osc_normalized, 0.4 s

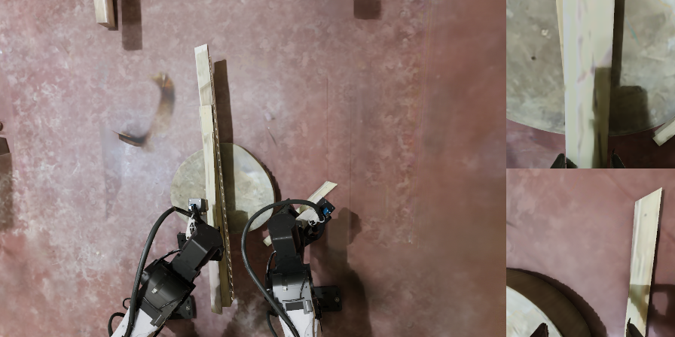R 281 -226 107, 46 -12 -88, -73 -62 -29, 48. L 257 -14 152, 22 -8 -97, -10 -99 6, 27. Camera 422 -251 903, -3 15 -99, -13 -98 -14

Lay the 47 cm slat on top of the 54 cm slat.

[0.000, 0.000, 0.003, 0.000, 0.006, 0.001, -0.05, 0.015, 0.006, -0.042, 0.009, 0.003, 0.007, 0.78]
